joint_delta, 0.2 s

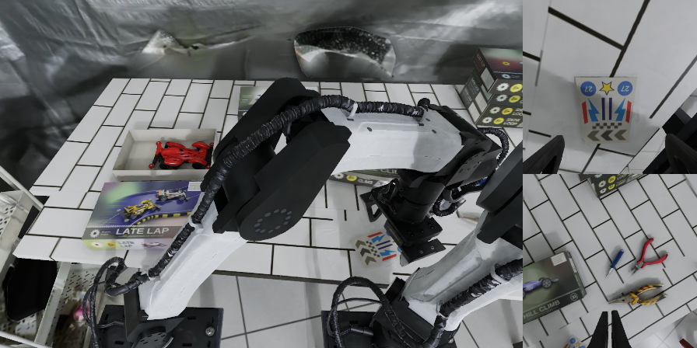R joints -41 89 94 -67 -3 -8, 281 -428 244, 39 -27 -88, -54 -84 2, 4. L joints -68 129 108 -70 3 1, 157 -215 46, -5 -1 -100, -93 -36 5, 93. Camera -107 3 549, 63 3 -77, 3 -100 -2

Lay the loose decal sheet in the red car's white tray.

R493491513485478487499 L494502505493471499501
